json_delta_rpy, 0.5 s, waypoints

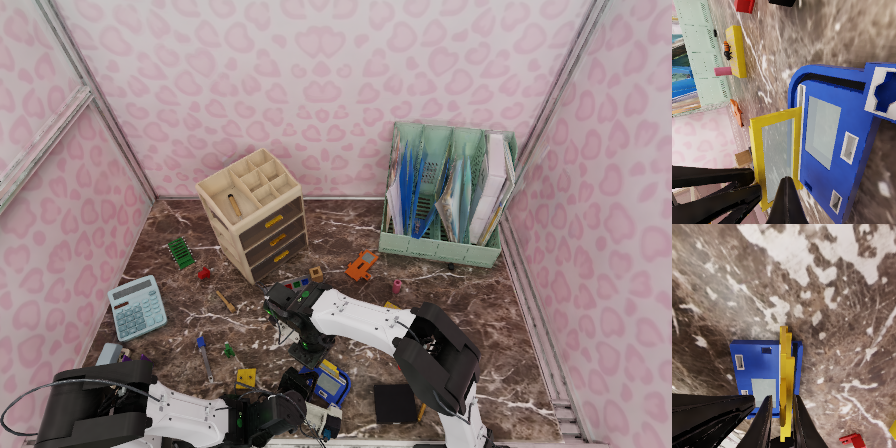R 201 2 71, 0 1 -100, 84 -55 0, 19. L 158 8 50, 69 -48 -55, -45 31 -84, 0. Camera -103 -57 912, 63 2 -77, 1 -100 -1

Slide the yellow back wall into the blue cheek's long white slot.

{"right": {"position": {"x": 0.0, "y": 0.0, "z": -0.1}, "rotation": {"roll": -0.5, "pitch": 0.5, "yaw": -0.5}, "grip": 0.00}, "left": {"position": {"x": 0.2, "y": 0.0, "z": 0.2}}}
